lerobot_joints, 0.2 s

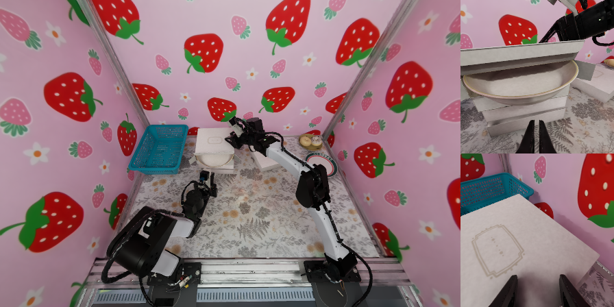R joints 30 142 131 -16 -20 -11, 566 87 188, 56 71 -42, 79 -61 1, 45. L joints -24 89 16 70 -8 1, 358 171 145, 96 -28 -7, -28 -96 -2, 6. Camera -51 89 798, 64 -1 -77, -1 -100 0
{"right_j1.pos": 30.4, "right_j2.pos": 141.7, "right_j3.pos": 130.8, "right_j4.pos": -15.6, "right_j5.pos": -19.6, "right_j6.pos": -10.8, "right_grip.pos": 47, "left_j1.pos": -24.5, "left_j2.pos": 89.1, "left_j3.pos": 15.7, "left_j4.pos": 69.8, "left_j5.pos": -7.8, "left_j6.pos": 1.0, "left_grip.pos": 6}

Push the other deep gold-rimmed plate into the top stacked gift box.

{"right_j1.pos": 30.5, "right_j2.pos": 141.6, "right_j3.pos": 130.2, "right_j4.pos": -16.9, "right_j5.pos": -19.4, "right_j6.pos": -10.9, "right_grip.pos": 48, "left_j1.pos": -24.2, "left_j2.pos": 90.0, "left_j3.pos": 17.9, "left_j4.pos": 69.2, "left_j5.pos": -5.5, "left_j6.pos": 0.4, "left_grip.pos": 6}
